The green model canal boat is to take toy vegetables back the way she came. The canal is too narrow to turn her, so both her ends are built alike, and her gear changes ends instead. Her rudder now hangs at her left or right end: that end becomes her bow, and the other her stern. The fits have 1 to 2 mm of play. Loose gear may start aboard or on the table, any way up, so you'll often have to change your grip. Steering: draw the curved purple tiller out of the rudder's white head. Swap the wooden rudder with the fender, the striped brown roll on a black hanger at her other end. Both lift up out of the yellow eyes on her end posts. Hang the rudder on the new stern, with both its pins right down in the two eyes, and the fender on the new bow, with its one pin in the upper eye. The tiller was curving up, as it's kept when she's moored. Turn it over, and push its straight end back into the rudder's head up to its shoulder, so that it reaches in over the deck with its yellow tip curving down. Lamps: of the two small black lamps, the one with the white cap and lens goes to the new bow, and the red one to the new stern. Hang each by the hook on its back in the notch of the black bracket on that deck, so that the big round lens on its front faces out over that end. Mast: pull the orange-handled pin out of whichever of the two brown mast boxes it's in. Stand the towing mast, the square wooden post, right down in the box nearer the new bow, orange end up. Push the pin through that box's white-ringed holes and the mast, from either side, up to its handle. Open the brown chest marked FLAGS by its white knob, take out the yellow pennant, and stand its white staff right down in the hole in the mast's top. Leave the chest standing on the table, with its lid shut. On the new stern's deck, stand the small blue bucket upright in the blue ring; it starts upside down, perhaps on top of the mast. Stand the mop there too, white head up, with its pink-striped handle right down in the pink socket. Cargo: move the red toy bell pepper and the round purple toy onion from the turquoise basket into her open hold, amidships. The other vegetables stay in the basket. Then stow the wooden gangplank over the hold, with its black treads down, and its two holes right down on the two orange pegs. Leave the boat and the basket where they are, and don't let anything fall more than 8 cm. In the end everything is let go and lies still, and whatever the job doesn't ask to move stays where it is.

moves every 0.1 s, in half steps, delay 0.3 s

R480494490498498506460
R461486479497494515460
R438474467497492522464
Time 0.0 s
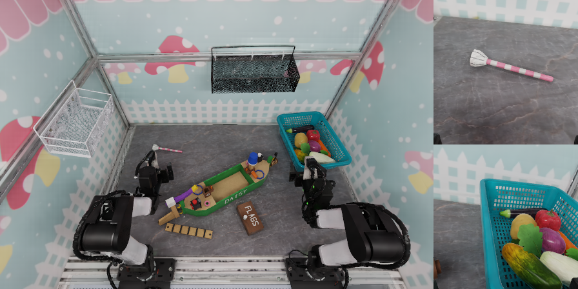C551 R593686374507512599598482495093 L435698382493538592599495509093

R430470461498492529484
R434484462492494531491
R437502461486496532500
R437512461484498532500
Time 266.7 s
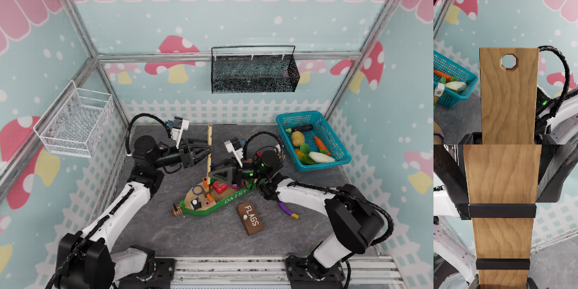C551 R492648340401489489484553583030 L498628352597491523514446417048

L499498497501500498460
L498498499501500498472
L498498499500500500472
L498498499500500500472
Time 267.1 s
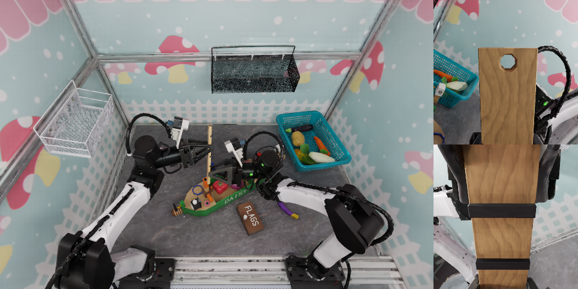C551 R492648340401489489485554583030 L498628352597491523515445417030

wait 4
R499498497500500500516
R498498499500500500516
R498498499500500500514
hold
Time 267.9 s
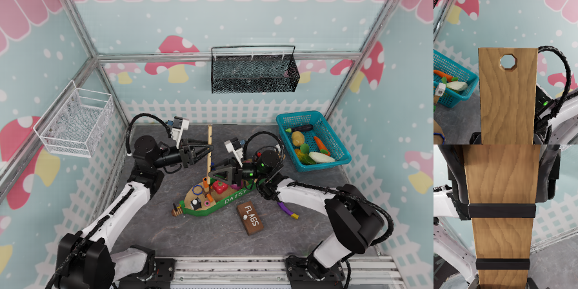C551 R492648340401489489485554583030 L498628352597491523515445417030

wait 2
R519502503
R539504506
R565512507498502496500
R579518504497502493500
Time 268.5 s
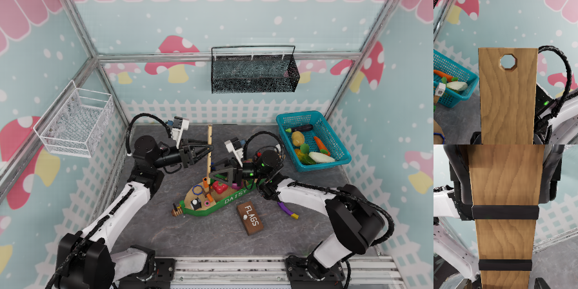C551 R492648340401489489485553583044 L498628352597491523515445417030

R575532499496506483500 L511508502499500504490
R565544495496510476500 L518516505498500511490
R558562495493516467500 L540530512497498522490
R558580499489520462500 L558542517496496531490
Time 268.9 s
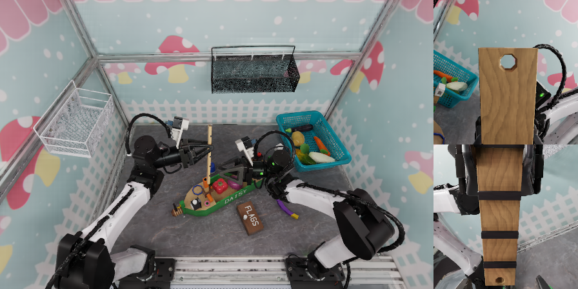C551 R504648342401491493489552585044 L498628352597491523515445418030

R558594502484522459500 L569560526494494542490
R558602502482524457500 L572582535488490547490
R549596501482520462500 L560586537488488545490
R554598497483522460500 L557592530488490547490
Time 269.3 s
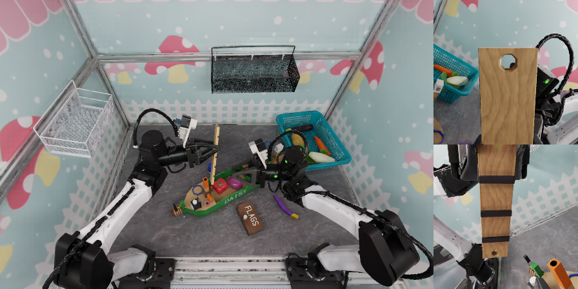C551 R513650341400502501501550587044 L504627351598499521518447417030

R560600496482524457500 L559590524491492551490
R552588493484520463500 L549572520495494544490
R557588489485520461500 L551574517497494546490
R563594488484520459500 L551580517494494549490
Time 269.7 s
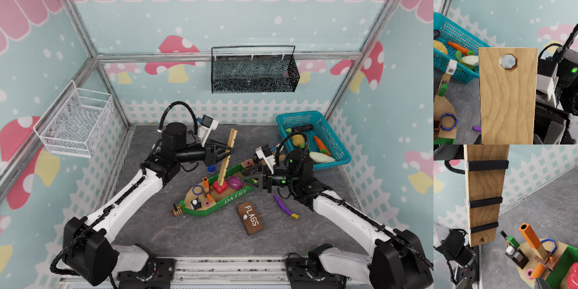C551 R523660342403520515523550584044 L517637355594523524533448421030

R555584488485518464500 L546570513494496542490
R559586486484518463500 L549574513495498544490
R564590482483520460500 L551578514494496549490
R558580485484518466500 L547564512495498540490
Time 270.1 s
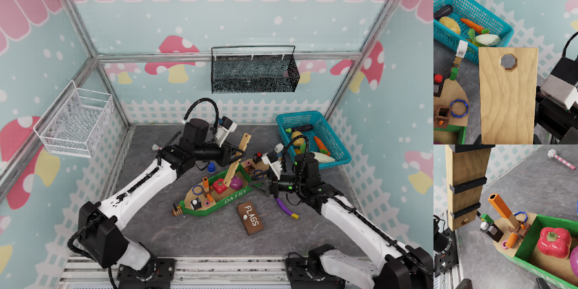C551 R531667341409534523538547580044 L525644356589539525542454422030

R561580483485518464500 L547574509495498544490
R566584483485520461500 L541582510494498549490
R557576482486516467500 L537570510496498543490
R561578480485518464500 L527582506494502546490
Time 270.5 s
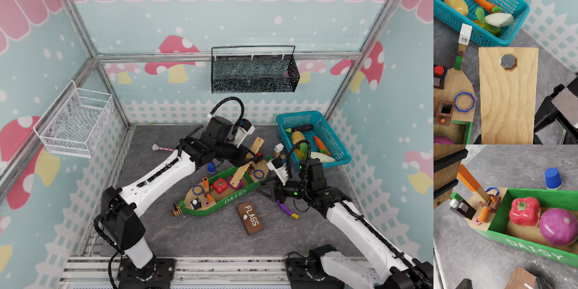C551 R539675340418548531553541574044 L534651358579556524551461423030

R567580482486520462500 L513592506493502551490
R559570483486518467500 L507578507496502543490
R563574484484520466500 L490592505496506547490
R569576483485520464500 L468602505495510552490
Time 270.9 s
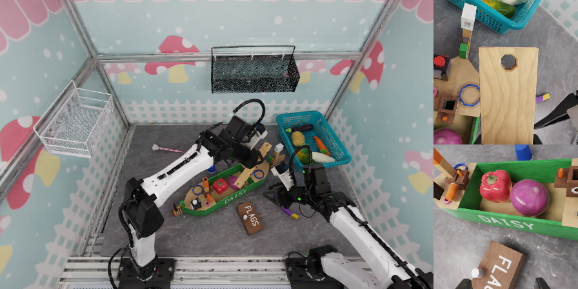C551 R549684339432562539567531567044 L542659360566572524558472424030

R556566484486516470500 L471582508496510543490
R555564481486516470500 L457588508494514542490
R557562482487518468500 L442590508493516543490
R545554482488514475500 L453570506494514534490
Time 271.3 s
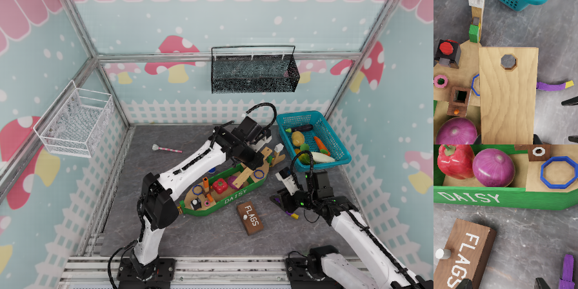C551 R558691338445572543577523560044 L541668361553582522561481423030

R550552482488516475500 L446572510494514534490
R548550486489516476500 L442572508494516532490
R541546484489512481500 L449564505494514527490
R537544484489512481500 L447572504491514528490
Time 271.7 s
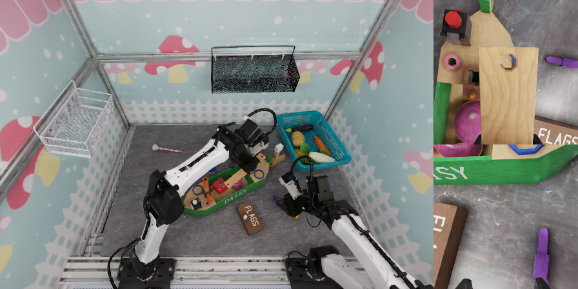C551 R565697337459579546584512553044 L534677362540590518558491419030

R533540486489510483500 L452572500490514527490
R530540486489510483500 L456570498490514527490
R525540488490508486500 L461572498489510524490
R521538490490508489500 L466570494490508522490
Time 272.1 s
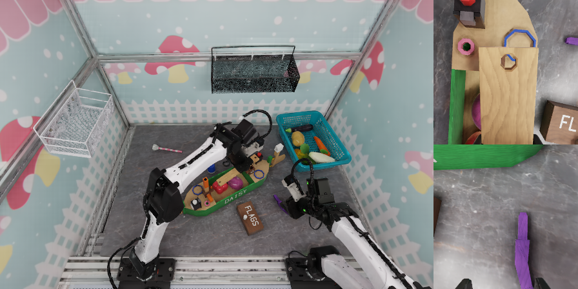C551 R570701336469582547587506549044 L529680364534592517554495416030

R517534492492506490500 L471568493490506520490
R515530495494506491500 L476562494491506518490
R511526498494506494500 L482550498491506513490
R507528500493504496500 L485552497492504512490
